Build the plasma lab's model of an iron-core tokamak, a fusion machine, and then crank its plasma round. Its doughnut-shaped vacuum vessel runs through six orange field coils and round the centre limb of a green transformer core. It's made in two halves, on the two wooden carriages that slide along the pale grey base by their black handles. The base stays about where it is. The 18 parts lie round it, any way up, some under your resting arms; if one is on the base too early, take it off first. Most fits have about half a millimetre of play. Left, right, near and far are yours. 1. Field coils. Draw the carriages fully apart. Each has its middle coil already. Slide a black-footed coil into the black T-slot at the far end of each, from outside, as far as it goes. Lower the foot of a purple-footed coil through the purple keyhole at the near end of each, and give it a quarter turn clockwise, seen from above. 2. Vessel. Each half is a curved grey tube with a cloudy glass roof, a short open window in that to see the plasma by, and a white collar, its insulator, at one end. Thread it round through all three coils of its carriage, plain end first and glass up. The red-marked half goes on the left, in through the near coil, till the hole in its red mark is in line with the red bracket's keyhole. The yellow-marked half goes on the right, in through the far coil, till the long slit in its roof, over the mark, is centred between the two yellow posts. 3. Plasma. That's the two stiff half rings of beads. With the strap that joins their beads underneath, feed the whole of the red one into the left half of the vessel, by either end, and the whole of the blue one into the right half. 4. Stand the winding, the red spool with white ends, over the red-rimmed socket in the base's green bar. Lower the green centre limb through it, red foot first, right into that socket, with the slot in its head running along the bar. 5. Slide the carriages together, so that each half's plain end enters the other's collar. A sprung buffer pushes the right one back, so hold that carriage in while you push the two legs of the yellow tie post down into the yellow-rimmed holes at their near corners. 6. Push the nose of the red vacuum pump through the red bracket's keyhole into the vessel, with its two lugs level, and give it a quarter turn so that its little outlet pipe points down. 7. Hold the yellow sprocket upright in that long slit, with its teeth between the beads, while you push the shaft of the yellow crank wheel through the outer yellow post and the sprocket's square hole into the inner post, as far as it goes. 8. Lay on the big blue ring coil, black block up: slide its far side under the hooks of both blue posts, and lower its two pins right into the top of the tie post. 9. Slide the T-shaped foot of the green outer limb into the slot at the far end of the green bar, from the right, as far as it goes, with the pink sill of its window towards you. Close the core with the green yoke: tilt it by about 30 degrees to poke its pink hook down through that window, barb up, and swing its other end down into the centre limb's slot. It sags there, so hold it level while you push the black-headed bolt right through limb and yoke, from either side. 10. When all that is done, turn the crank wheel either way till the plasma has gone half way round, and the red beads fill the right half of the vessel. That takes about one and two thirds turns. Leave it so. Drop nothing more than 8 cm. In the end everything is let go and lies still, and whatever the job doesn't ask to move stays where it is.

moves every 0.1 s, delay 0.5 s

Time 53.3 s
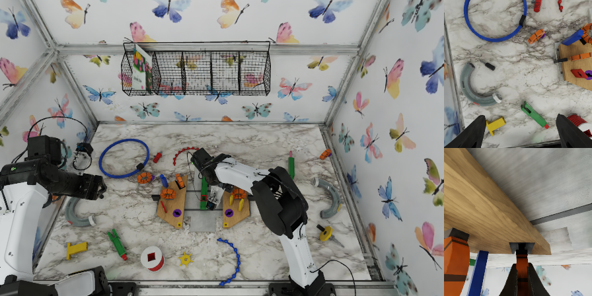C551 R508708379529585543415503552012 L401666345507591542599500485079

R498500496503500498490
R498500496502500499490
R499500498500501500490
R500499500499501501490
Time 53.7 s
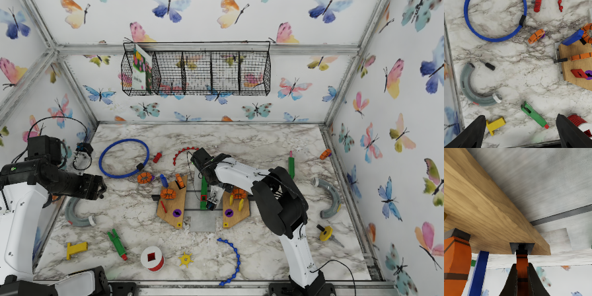C551 R508708379529586543414503552012 L401666345507591542599500485079

R500499500497501502490
R499499499499501501490
R498500498501501500490
R498500497502501499490
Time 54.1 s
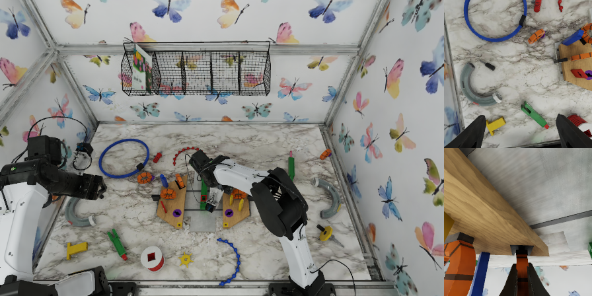C551 R507708377529585543414503551012 L401666345507591542599500485079

R498500496504501498490
R498500496502500499490
R499500498500501500490
R500499499498501501490
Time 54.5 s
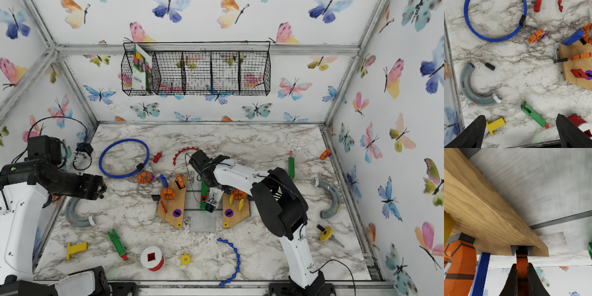C551 R507708377528586543414503551012 L401666345507591542599500485079

R500499499497501502490
R499499498498501501490
R498500497500501500490
R499500498
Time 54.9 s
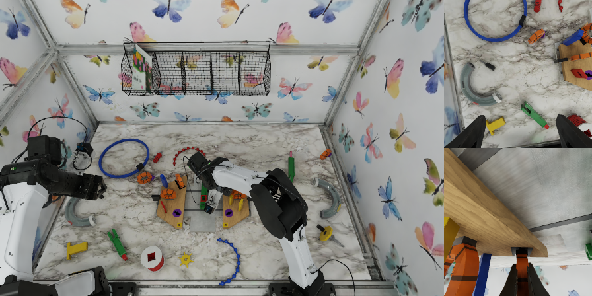C551 R506708376529585544414503551012 L401666345507591542599500485079

R499500498
hold
hold
hold
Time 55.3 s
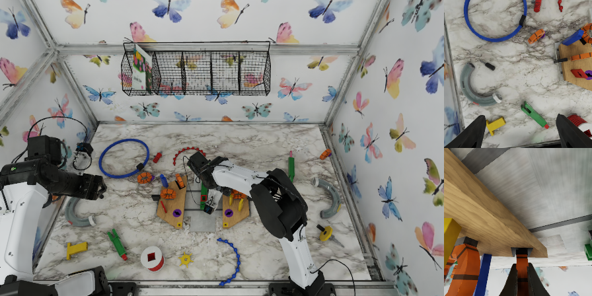C551 R506708375528586543414503551012 L401666345507591542599500485079

hold
R500500499500500500522
R500500500500500500522
R500499500500500500518
R503497507503501500500
R505496510504501500500
R504496510504501500500
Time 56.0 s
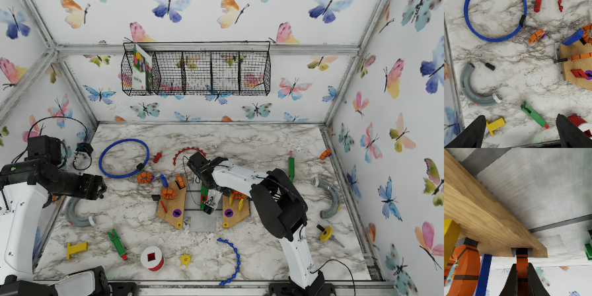C551 R506708375528586542414503552013 L401666345507591542599500485079

R502496509504501500500
R502496508504501500500
R502496507503501500500
R501497504
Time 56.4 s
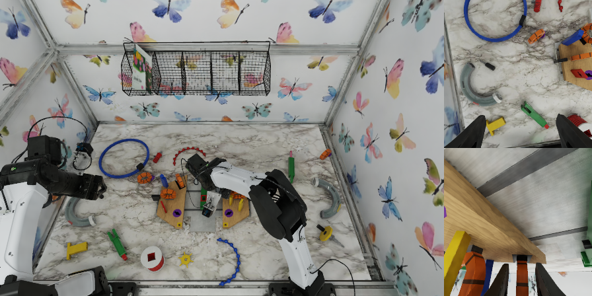C551 R504709372527588539414504550032 L401666345507591542599500485079

R501498502
hold
hold
hold
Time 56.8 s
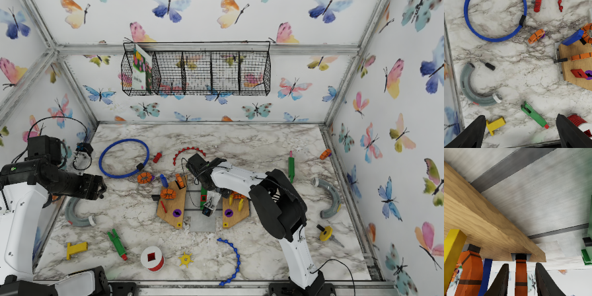C551 R504709373527587541414503551032 L401666345507591542599500485079

hold
R499497499 L501502503500502499460
R499496498 L503505507500505498460
R497491496 L506511516500511496474
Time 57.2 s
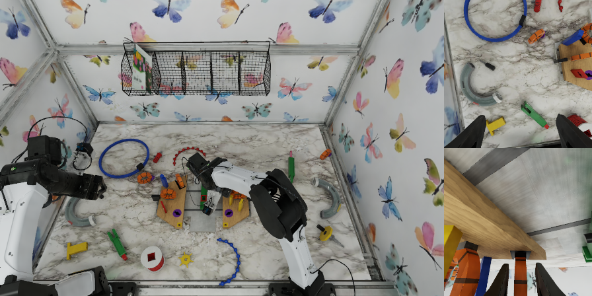C551 R505709374528586542414502551032 L401666345507591542599500485079

R496486493 L509517524501517494495
R495476491 L511522531502521491500
R494468491501502502500 L511523533504524490500
R497458494501507505500 L512524533506525489500
R503454496501511507500 L513524531507526488500
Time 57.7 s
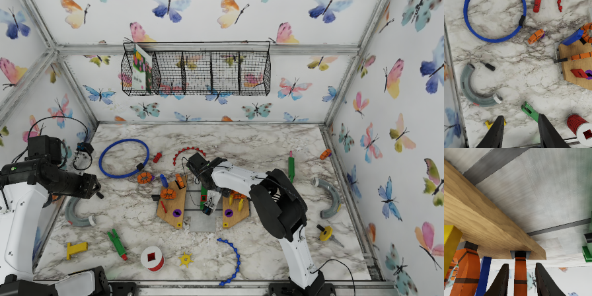C551 R505709374528586542414502551032 L401666346507591542598500482038

R505465496499510505500 L512517522507520490500
R512468496498512506500 L511515519507518490500
R518469498497514507500 L511515518508518490500
R519470499497515508500 L510516518507517490500
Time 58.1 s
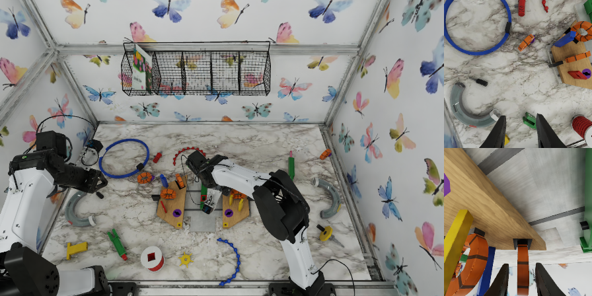C551 R504701373527586542415501553032 L403674356523590538592493462035

R520464498498516510500 L509519518508517489500
R520462495498516511500 L509519517509517488500
R518465493498515511500 L509517515510516488500
R519464492498516511500 L509518514510516488500
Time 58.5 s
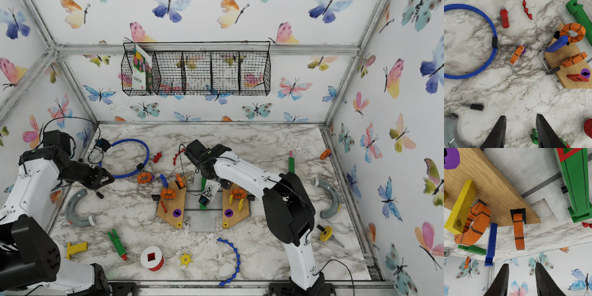C551 R507690374527587541421495561032 L406679363536585538583489446035

R520465490498516511500 L509518513511516487500
R519468489497515511500 L508517512511514488500
R523469487498517512500 L508520512513515486500
R526469486498520513500 L508521513516516485500
